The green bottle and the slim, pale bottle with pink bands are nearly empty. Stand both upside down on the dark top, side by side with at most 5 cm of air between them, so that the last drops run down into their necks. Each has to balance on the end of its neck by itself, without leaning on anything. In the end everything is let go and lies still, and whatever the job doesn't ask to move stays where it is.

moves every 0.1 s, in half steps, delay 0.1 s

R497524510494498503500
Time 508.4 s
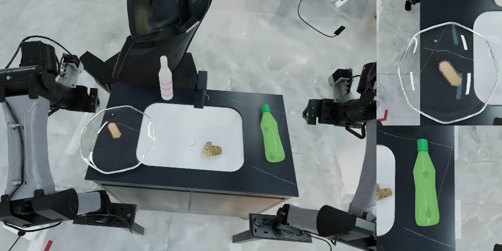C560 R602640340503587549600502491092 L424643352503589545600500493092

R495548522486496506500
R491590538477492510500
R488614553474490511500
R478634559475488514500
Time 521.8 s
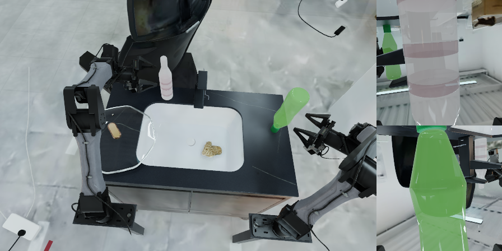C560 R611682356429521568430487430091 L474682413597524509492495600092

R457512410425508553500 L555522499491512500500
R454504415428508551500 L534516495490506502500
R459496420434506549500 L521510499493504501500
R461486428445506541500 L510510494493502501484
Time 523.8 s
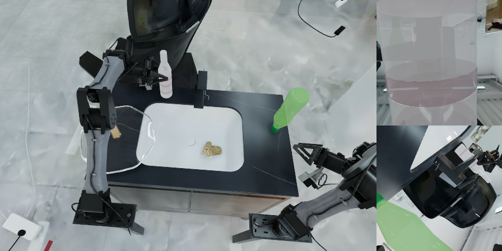C560 R602685334425528559443428461091 L484678412597526501499501600053

L502484501505500498490
L502484501505500498490
L502484501505500498490
L502486501505500498490
L500486500
L500486500
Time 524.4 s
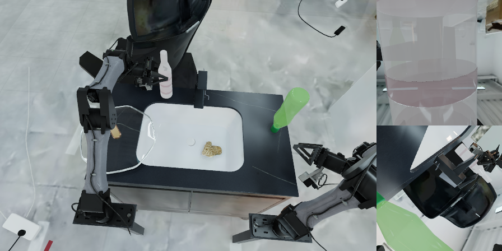C560 R602685334425528559443428461091 L484678412597526501499502600053

L500486500
L500484500
L501482498
L501482498
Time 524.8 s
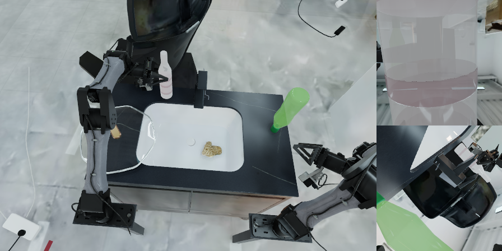C560 R602685334425528559443428461091 L484679412597526501499502600052

L501482498
L500488500
hold
hold
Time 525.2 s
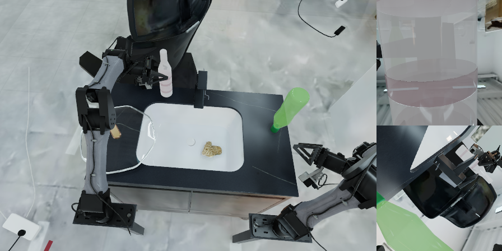C560 R602685334425528559443428461091 L484677412597525501499500600052

hold
L504490488503502499490
L508478477507502499490
L523456469531506501490
L539432469558510501490
L550422486585514502490
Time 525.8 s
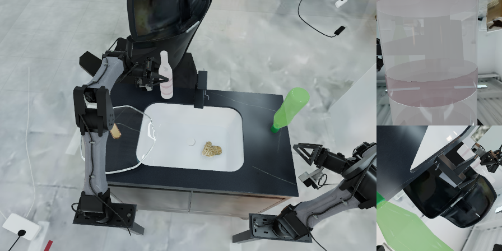C560 R602685334425528559443428462091 L486674408597525501500497600052

L555426502599514504490
L556442518604512505490
L554456526604510505490
L559462526606510504490
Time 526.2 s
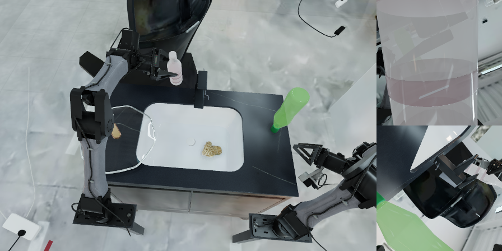C560 R602685334425528559443428462091 L496660404597523501509456589052

L563456526609510503490
L571450519612510502490
L578442514614510498490
L587436507617510496490
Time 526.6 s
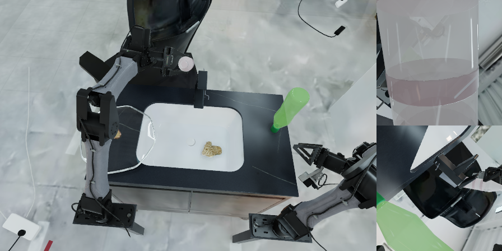C560 R602685334425528559443428462091 L507656404598521502516423561052

L594434502619510492490
L605438489618510490490
L612442480619510488490
L622452465619510483490
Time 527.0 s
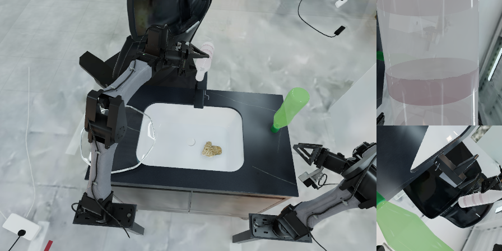C560 R602685334425528559443428461091 L524650400599517499517403518052

L627462456617510480490
L629478443614510476490
L630490437611508473490
L627508431606506470490
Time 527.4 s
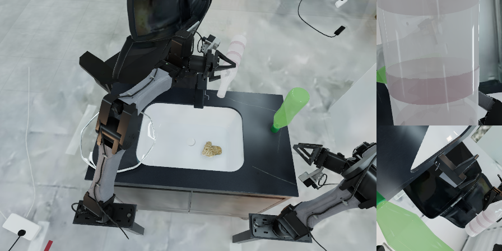C560 R602685334425528559443428461091 L545645386599509490506405469052

L624524427601502467490
L618548426598500463490
L615568427595496461490
L601592440595490457490
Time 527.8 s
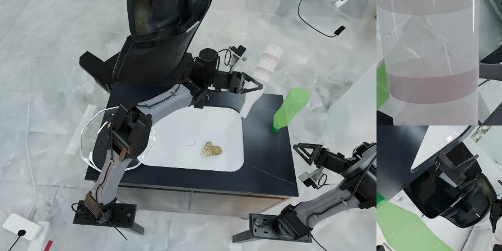C560 R602685334425528559443428461091 L565644366598500479485429431052

L589608452595484453490
L560618484591476446490
L539622511589470443490
L523618534575466447490
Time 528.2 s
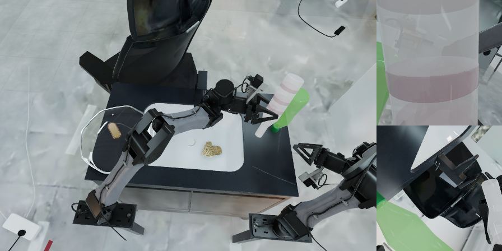C560 R602685334425528559443428461091 L579659351596490473471465411052

L512610547561464453490
L514578543543470461490
L516546538533474467490
L509514534523478474490
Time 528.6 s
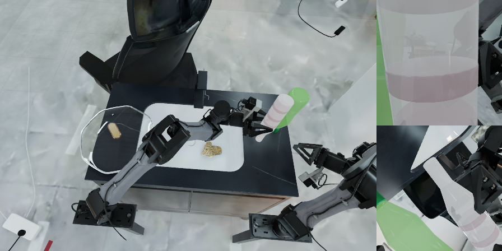C560 R602685334425528559443428461091 L582678353595482475474491404052

L504504531516480479490
L501508528510480485490
L501518528506482489490
L501526528502482492490
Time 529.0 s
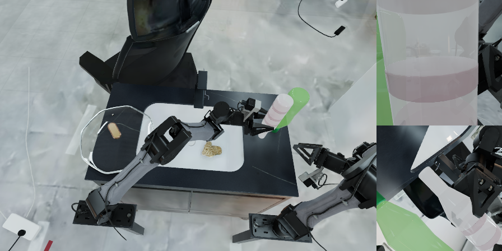C560 R602685334425528559443428461091 L583675354594477476475500403052

L501526528502482492490
L503526524501484494490
L501518519500488496490
L500502513499492497490
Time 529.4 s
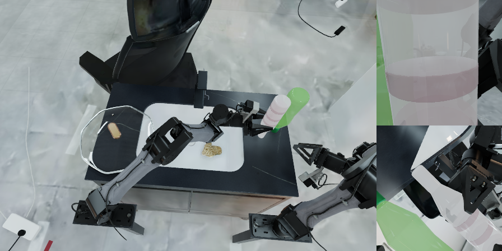C560 R602685334425528559443428461091 L583679356595475480480501402052

L499490506
L498488504
L500490500
L500492500
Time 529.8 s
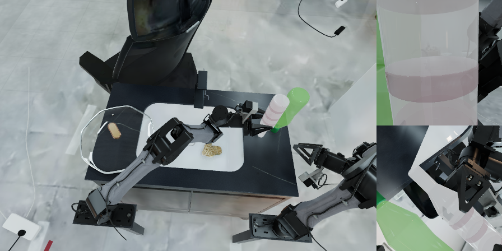C560 R602685334425528559443428461091 L583680358595474483483501401052

L500494500
L500494500
L499496497
hold
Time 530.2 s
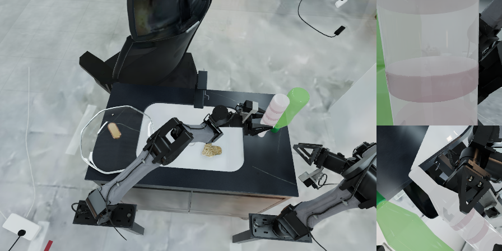C560 R602685334425528559443428461091 L583679358595474483483502401052

hold
L498508499502502501490
L497518501503502504490
L497530501504500505490
L499542497504502505490
L500548496503502506490
L502554496502502505490
L502554496
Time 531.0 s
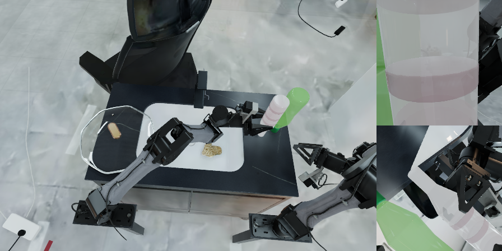C560 R602685334425528559443428461091 L583680358595474483484504401052

L500550496
L500542496
L498532495
L498530495
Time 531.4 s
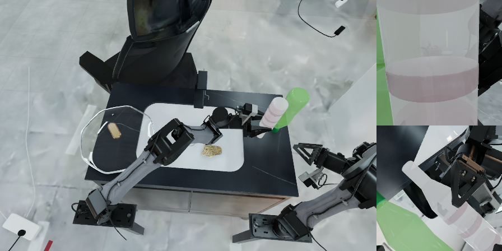C560 R602685334425528559442428461091 L583683358595475484484503401052

L498530495
L498530495
L498530495
L500528496
L499518497
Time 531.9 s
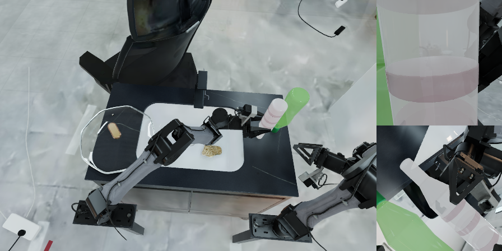C560 R602685334425528559442428461091 L583686357596476483484504401052

L499504497
L500494500
L500494500
L500494500
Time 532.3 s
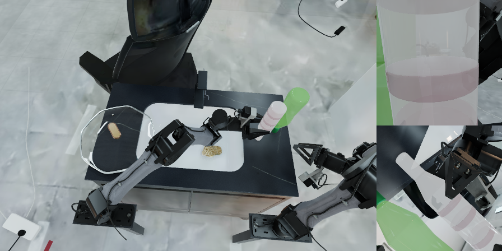C560 R602685334425528559442428461091 L583688357596476482483504402052

hold
hold
L500498500500500500540
L500498500500500500540
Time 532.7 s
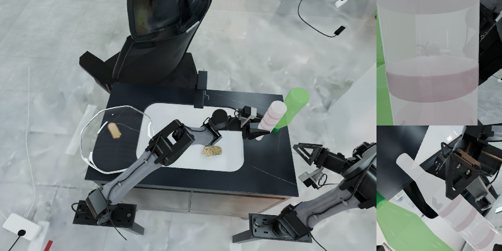C560 R602685334425528559442428461091 L583687357596476482483504402055

L500498500500500500534
hold
hold
hold
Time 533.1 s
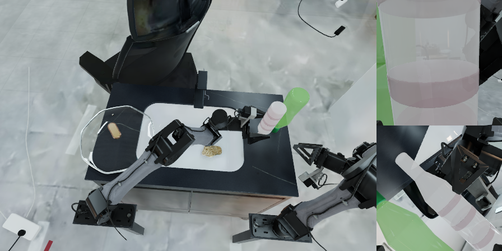C560 R602685334425528559442428461091 L583687357595476482483504402091

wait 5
L489496503499496502500
L477494506499494502500
L452486506497486501500
L433456512502478496500
L416414515506468489500
L410384516511462483500
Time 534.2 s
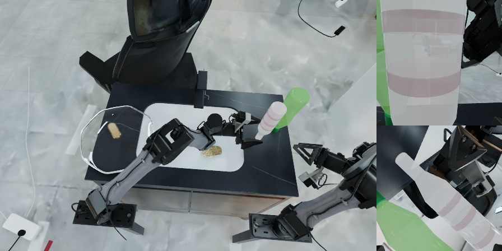C560 R602685334425528559442428461091 L576695355598483487486497401091

L414378509514462482500
L421386504513464484500
L437408503509468487500
L451426504506474489500
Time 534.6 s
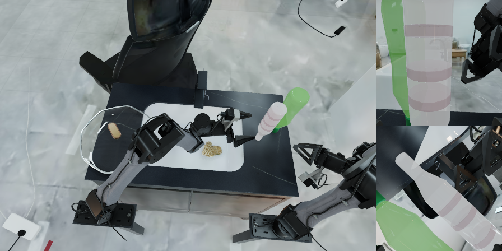C560 R602685334425528559442428461091 L564682354598481501501501400091

L469448508505480491500
L480462508504486493500
L487470507504490493500
L489472503503492495500
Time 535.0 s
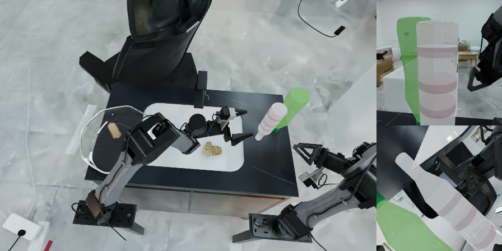C560 R602685334425528559442428461091 L561677355597479508508502400091

L490472502503494495500
L490472502503494495500
L491472500503496495500
L494478499503498495500
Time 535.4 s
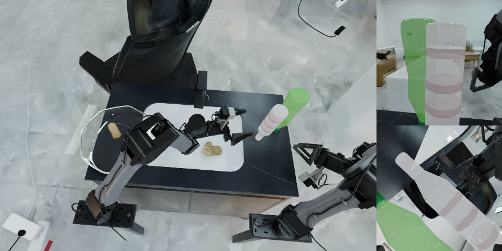C560 R602685334425528559442428461091 L560676355597478510510502401091

L498488499
hold
L500506500
L500506500
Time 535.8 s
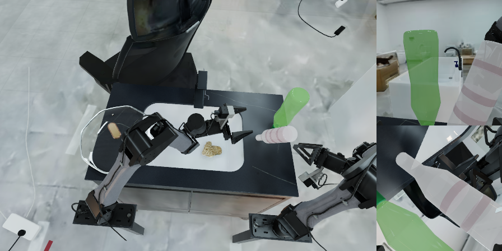C560 R602685334425528559442428461091 L559673355596476510511503401091

L500506500
L500504500
L500504500
L500506500
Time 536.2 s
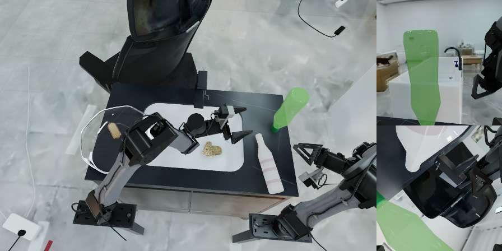C560 R602685334425528559442428461091 L559673355596476510511503401091

L500506500
L500504500
L500504500
R497500501510490485500 L500504500
R496500500518482469500 L500504500
R493500501534466443500 L500504500
R488500501545452422500 L500504500
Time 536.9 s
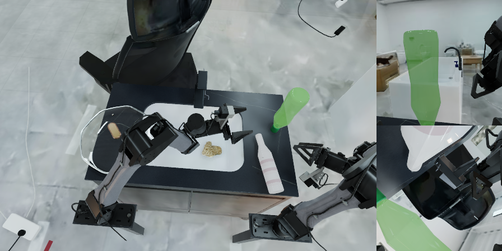C560 R602685334424530558440432457091 L559673355596476510511503401091

R484496501556440405500 L500504500
R484492501563432397500 L500504500
R485494499564428398500
R485494499564424398500 L500504500
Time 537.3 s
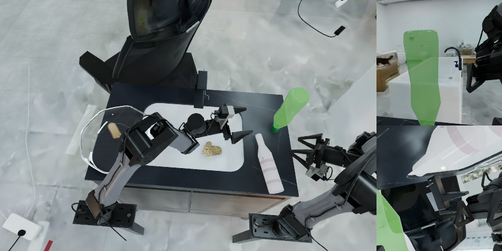C560 R600685334426548547436472428091 L559673355596476510511503401091

R482494495565418401500 L500504500
R482492495567414402500
R478492491565408405500
R474494489563404409500 L500504500
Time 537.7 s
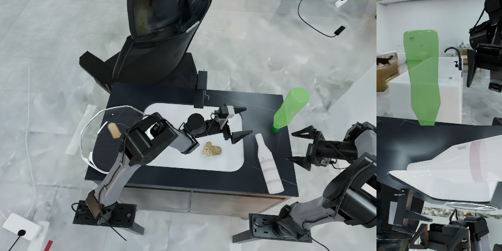C560 R595683333435567536467517407091 L559673355596476510511503401091

R472500481562400413500 L500504500
R470506475557398417500
R474514468552394419500
R478518468548392421500
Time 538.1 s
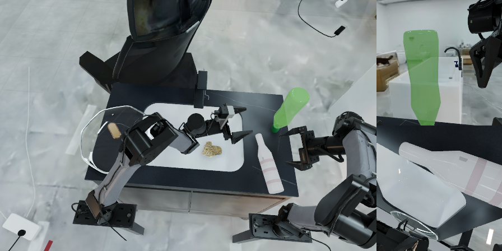C560 R588681329448581526525544414091 L559673355596476510511503401091

R491522475545390422500
R499522479543388421500
R510524489541390422500
R514526498537394425500
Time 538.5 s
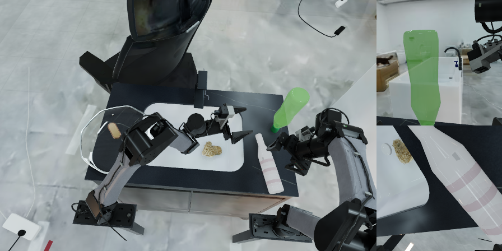C560 R582684323464592516577539450091 L559673355596476510511503401091

R521530511533406432500
R525534522532416438500
R524538531529438450500
R522542536528454460500
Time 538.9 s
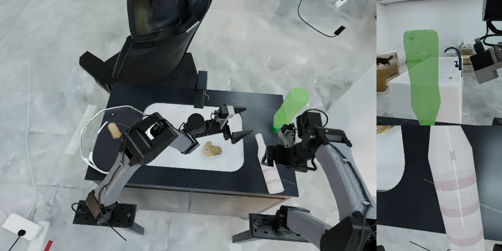C560 R581689319483598511598518495091 L559673355596476510511503401091

R518526539526472473500
R515510540524484483500
R511496540524490488500
R509494534521492491500
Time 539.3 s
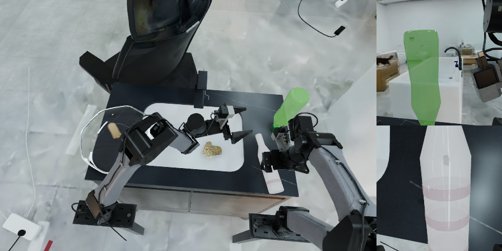C560 R582694320491599513599508508091 L559673355596476510512503401091

R508496529518492491500
R507496526518494491500
R505496525517494493500
R503494520513496496500
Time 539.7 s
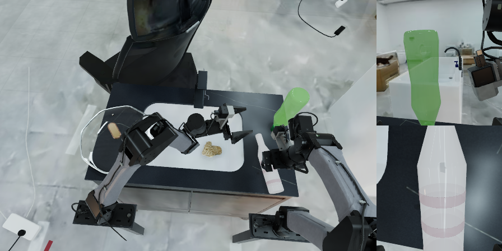C560 R583694322493598516599506511091 L559673355596476510512503401091

R502494514508498497500
R501498507
hold
hold
